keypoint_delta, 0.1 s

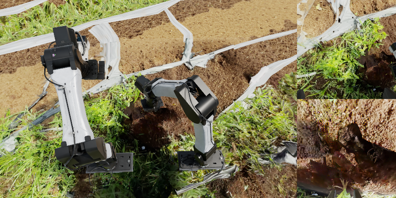R 23 885 437, -1 100 8, 94 -1 33, 22. L -221 563 432, 0 87 49, 100 -1 2, 95. Camera 1237, 1 87 49, 100 -1 0

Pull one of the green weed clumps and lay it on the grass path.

R526498494518498516477499498
